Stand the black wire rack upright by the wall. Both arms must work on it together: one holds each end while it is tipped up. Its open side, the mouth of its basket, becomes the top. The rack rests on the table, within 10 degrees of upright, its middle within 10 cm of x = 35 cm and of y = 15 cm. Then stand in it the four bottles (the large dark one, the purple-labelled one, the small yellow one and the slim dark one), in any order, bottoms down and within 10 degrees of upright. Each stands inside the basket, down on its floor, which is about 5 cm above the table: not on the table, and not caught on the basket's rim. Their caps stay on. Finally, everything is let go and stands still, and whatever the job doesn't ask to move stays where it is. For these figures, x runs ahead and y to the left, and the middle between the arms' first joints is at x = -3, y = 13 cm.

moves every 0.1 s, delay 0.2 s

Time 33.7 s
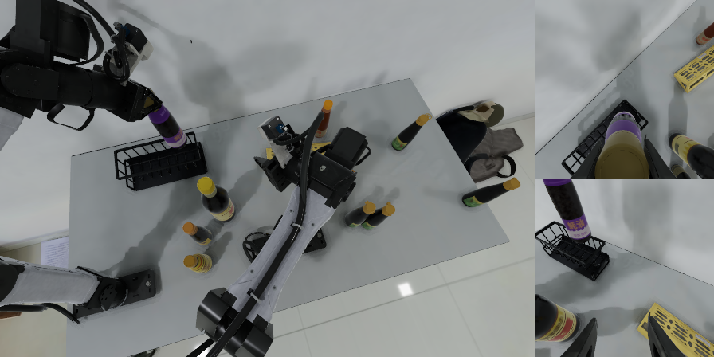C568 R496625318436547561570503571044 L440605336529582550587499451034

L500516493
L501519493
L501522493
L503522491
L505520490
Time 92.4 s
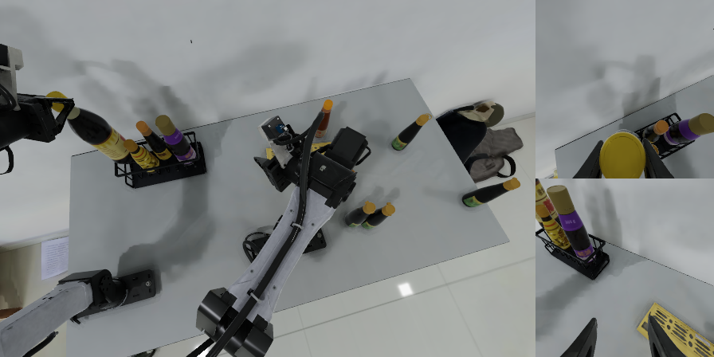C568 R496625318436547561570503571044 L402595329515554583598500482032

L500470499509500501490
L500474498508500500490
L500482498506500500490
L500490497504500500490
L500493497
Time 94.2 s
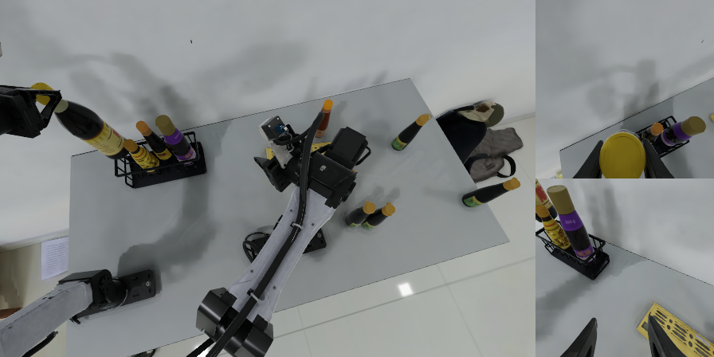C568 R496625318436547561570503571044 L402588328515553584598500482032

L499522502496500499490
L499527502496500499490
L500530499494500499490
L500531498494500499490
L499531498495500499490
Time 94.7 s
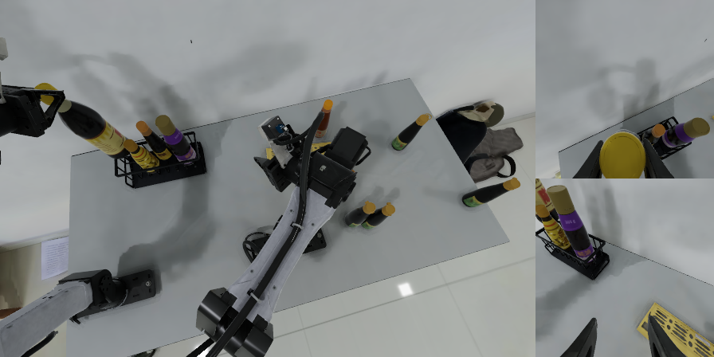C568 R496625318436547561570503571044 L402590329515552584598500482032

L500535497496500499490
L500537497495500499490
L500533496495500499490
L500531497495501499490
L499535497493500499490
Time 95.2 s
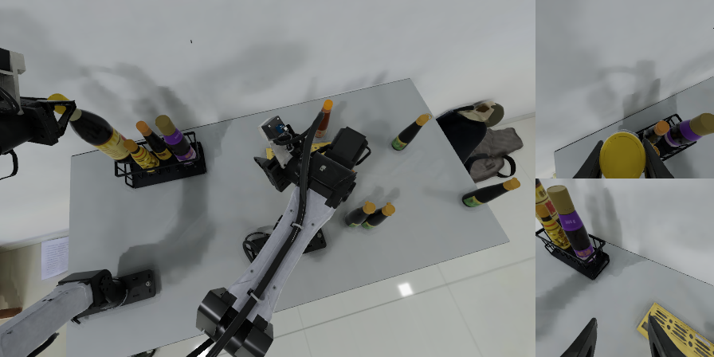C568 R496625318436547561570503571044 L402596329515552584598501482032

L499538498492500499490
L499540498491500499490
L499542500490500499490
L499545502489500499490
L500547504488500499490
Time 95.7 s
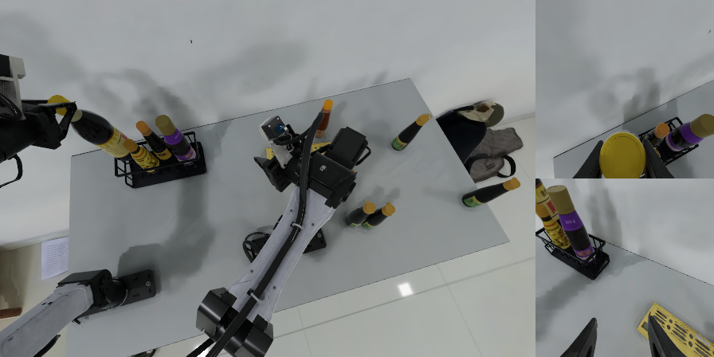C568 R496625318436547561570503571044 L403596328515547587598502482032

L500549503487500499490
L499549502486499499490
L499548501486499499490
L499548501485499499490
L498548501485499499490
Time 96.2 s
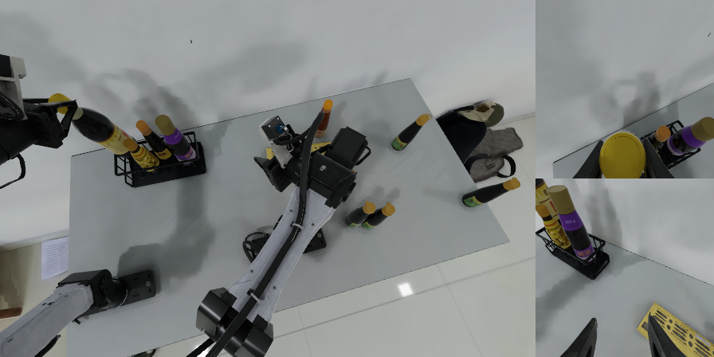C568 R496625318436547561570503571044 L403596329515545588598502482032

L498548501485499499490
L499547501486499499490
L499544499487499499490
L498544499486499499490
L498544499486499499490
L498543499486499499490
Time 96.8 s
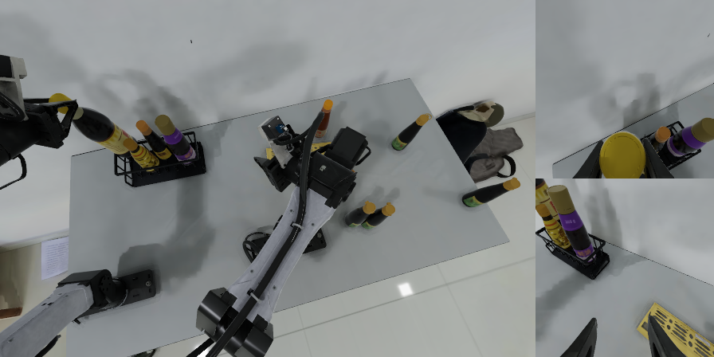C568 R496625318436547561570503571044 L403596330516544588598503481032

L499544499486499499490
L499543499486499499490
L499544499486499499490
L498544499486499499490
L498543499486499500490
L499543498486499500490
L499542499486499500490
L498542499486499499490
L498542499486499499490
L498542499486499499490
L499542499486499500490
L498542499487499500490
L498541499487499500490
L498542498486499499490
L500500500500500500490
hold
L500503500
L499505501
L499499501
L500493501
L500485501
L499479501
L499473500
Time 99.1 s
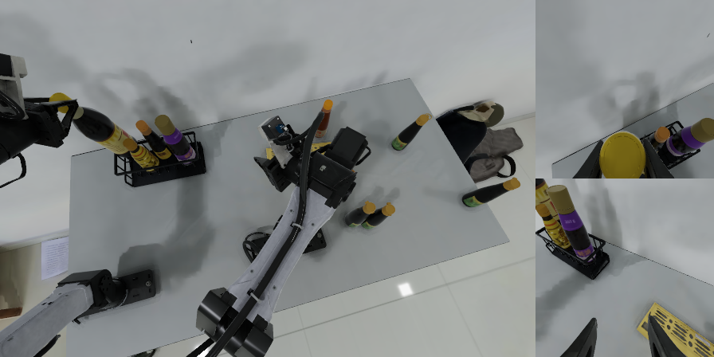C568 R496625318436547561570503571044 L403596330516545588598502481032

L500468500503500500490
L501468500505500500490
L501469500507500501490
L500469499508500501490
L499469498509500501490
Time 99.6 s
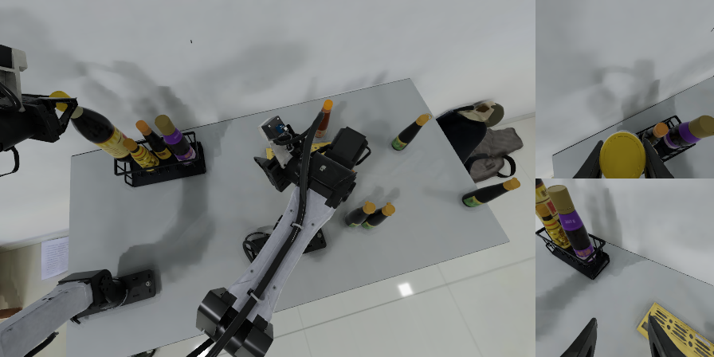C568 R496625318436547561570503571044 L403596331516552584598500481032

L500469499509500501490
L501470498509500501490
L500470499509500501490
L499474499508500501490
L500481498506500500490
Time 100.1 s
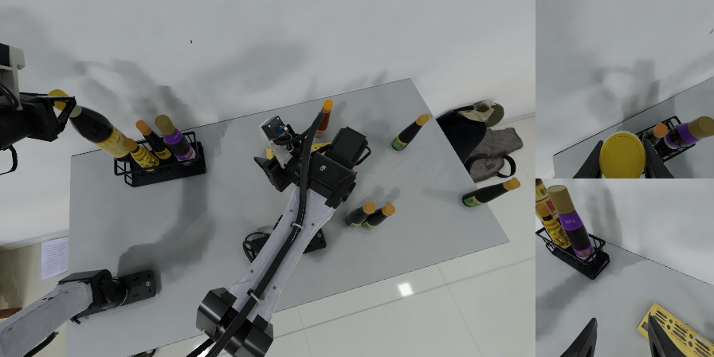C568 R496625318436547561570503571044 L403594331516551585598500481032

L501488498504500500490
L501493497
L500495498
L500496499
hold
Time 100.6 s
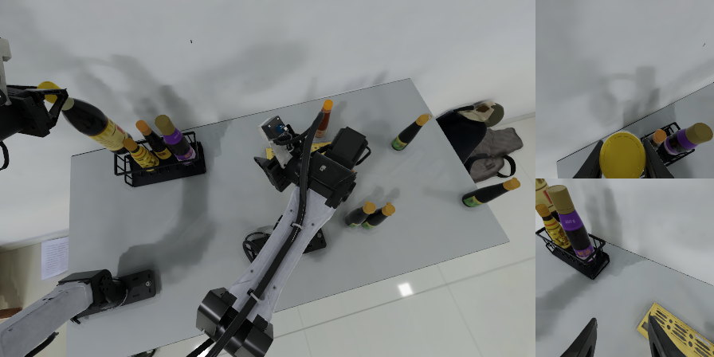C568 R496625318436547561570503571044 L403589330516547587598502481032

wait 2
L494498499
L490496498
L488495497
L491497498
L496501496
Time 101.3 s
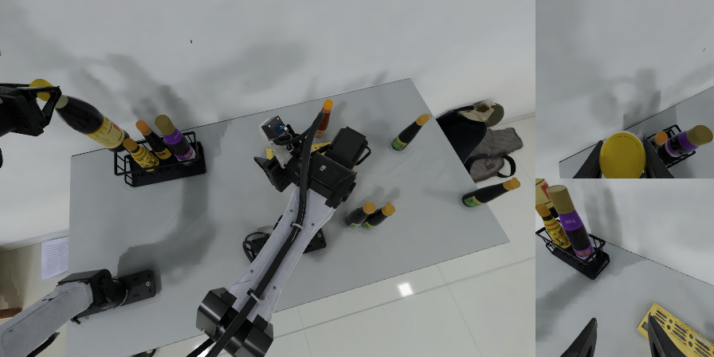C568 R496625318436547561570503571044 L400587330514545588599501483032

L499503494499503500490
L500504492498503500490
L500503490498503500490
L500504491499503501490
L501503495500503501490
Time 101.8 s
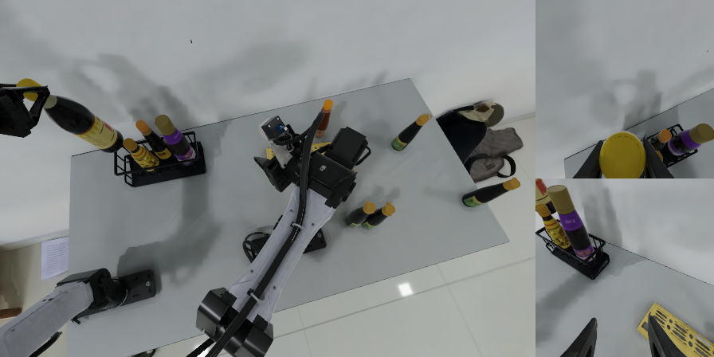C568 R496625318436547561570503571044 L398586328514545588599501484032

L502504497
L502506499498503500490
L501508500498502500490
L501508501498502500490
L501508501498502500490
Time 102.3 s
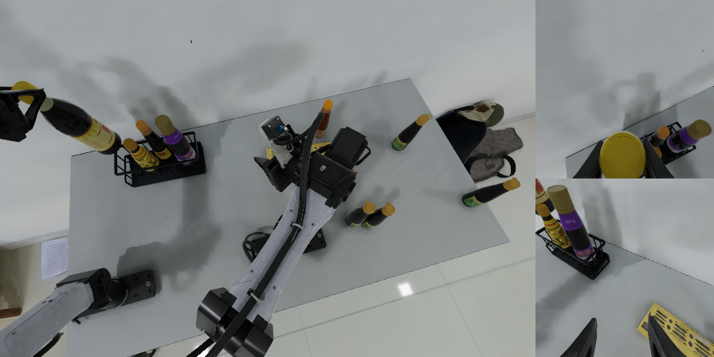C568 R496625318436547561570503571044 L398585326514544589599502483032

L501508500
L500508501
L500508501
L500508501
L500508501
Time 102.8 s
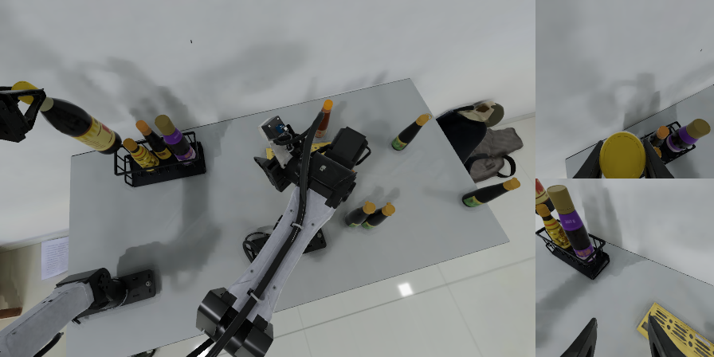C568 R496625318436547561570503571044 L398584326516544589598502481032

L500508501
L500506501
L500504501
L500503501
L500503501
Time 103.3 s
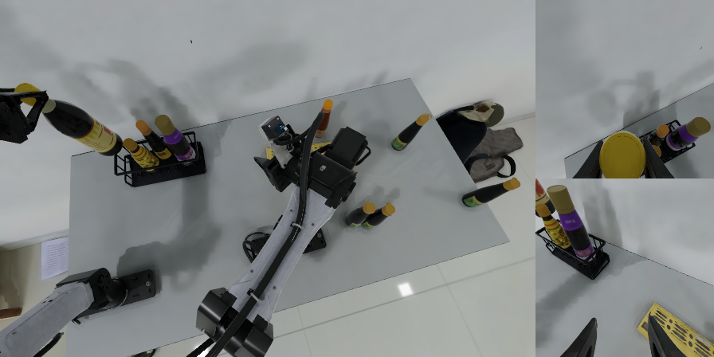C568 R496625318436547561570503571044 L398586326516545588598502481032

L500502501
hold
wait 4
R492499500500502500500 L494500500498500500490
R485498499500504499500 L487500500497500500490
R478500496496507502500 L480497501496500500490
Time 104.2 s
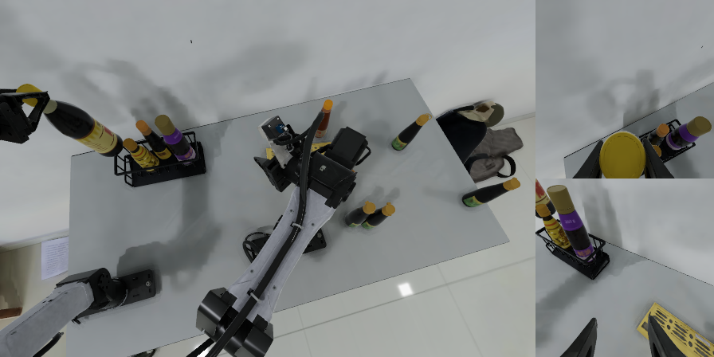C568 R496625318437546562570501571044 L398587326516546587598501481032

R478504495491511505500 L477487501499501501490
R482508497487515506500 L478478501501503502490
R486509499486518505500 L480476501502504502490
R490509503488521503500 L484479502502505501490
R494508507490523502500 L487483502501505501490
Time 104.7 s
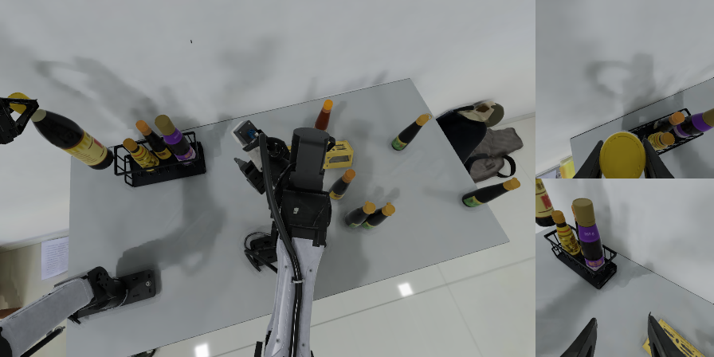C568 R484621315435544562567494574044 L388591326514556582599497486032

R496507511492525501500 L495484501503505501490
R495504513495527500500 L501484501504505501490
R488502514496528499505 L505483500505504500490
R483499516498530498505 L505484500505504500490
R493491519501529500500 L504486499504503500490
